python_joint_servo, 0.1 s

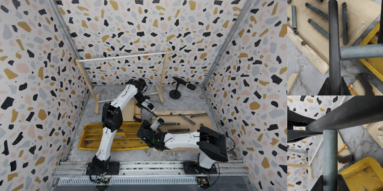R joints 71 99 53 4 52 96, 259 36 141, 90 17 -40, -25 -55 -80, 19. L joints -28 132 128 -86 35 114, 349 14 165, -25 -52 -82, -65 71 -25, 15. Camera -125 66 894, 64 -2 -77, -1 -100 1
right.servo_j([1.231, 1.730, 0.927, 0.078, 0.910, 1.682])
right.gripper.move(0.019)
left.servo_j([-0.496, 2.300, 2.232, -1.493, 0.613, 1.994])
left.gripper.move(0.015)

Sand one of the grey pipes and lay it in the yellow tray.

right.servo_j([1.231, 1.730, 0.927, 0.078, 0.910, 1.683])
right.gripper.move(0.000)
left.servo_j([-0.538, 2.301, 2.220, -1.522, 0.576, 1.995])
left.gripper.move(0.000)
